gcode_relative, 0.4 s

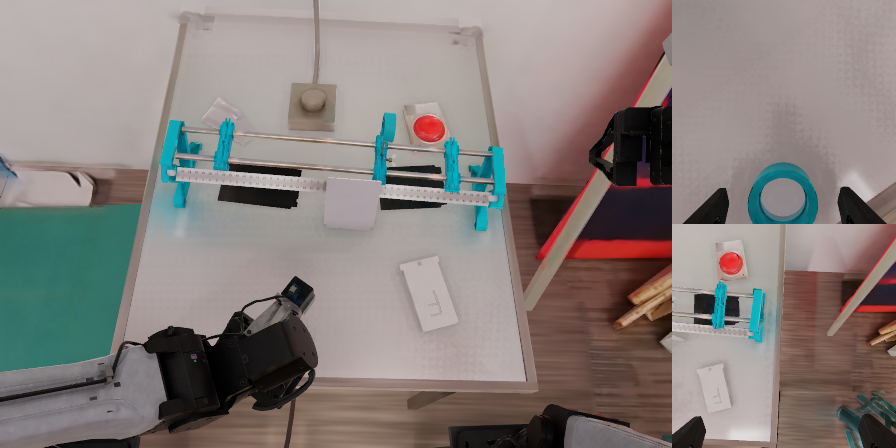R 274 -355 306, 47 1 -88, 0 -100 -1, 95. L 147 28 20, 36 -26 -89, -61 -80 -1, 68. Camera 11 -17 701, 43 -6 -90, -3 -100 5

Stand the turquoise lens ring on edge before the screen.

T2 G91 G1 X-0.2 Y-0.1 Z-0.2 A0.0 B0.0 C0.0 S64.3
